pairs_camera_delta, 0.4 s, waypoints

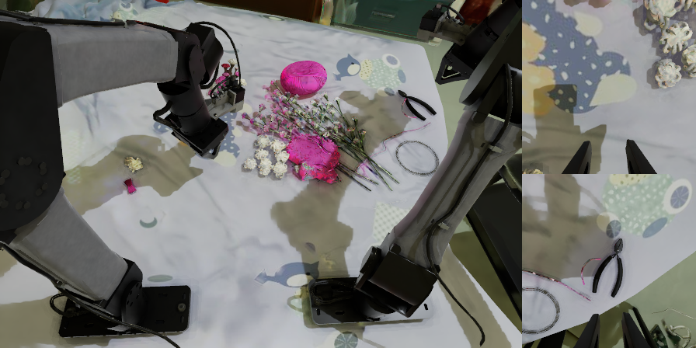R 395 -214 660, -14 29 95, 64 -70 30, 23. L -108 -50 611, 7 44 89, 76 55 -33, 33. Camera 562, 2 -52 -85

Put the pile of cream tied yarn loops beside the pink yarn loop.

R: position x=+0 y=+0 z=+0 rotation rx=-0.1 ry=+0.0 rz=+0.0 grip=-1 | L: position x=+85 y=-2 z=+0 rotation rx=+1.9 ry=+20.2 rz=+26.9 grip=+1
